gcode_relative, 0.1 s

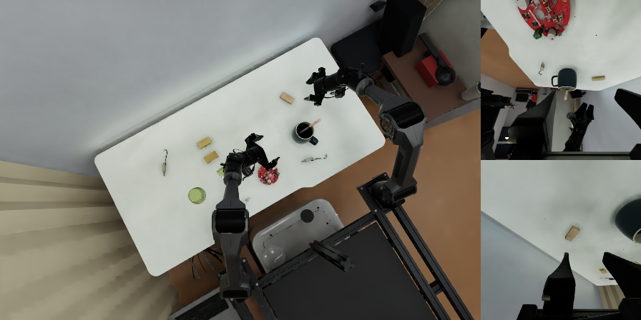R 473 -296 149, 30 28 -91, -79 61 -8, 62. L 351 -37 144, 3 -71 -70, 99 10 -6, 99. Camera 225 162 1258, 13 -7 -99, -50 -87 0

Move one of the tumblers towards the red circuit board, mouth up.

T1 G91 G1 X2.9 Y2.6 Z-7.6 A1.1 B-0.6 C-1.2 S62.2
T2 G91 G1 X0.8 Y10.5 Z-0.8 A1.0 B-0.1 C0.7 S99.8
